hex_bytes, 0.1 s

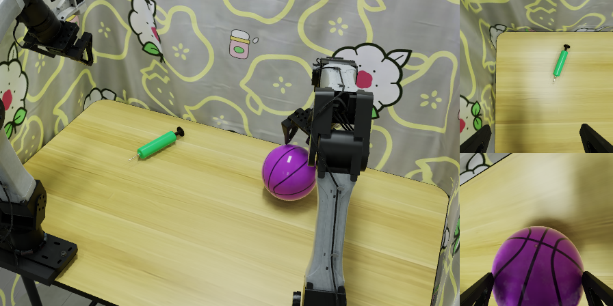R 179 792 979, -22 96 18, 70 29 -65, 95. L -339 588 1052, 21 87 44, 91 -1 -41, 95. Camera 907, 1 63 78, 100 -1 0

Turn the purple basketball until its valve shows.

7737DD7FA7A483B7B3000800800800800800800000
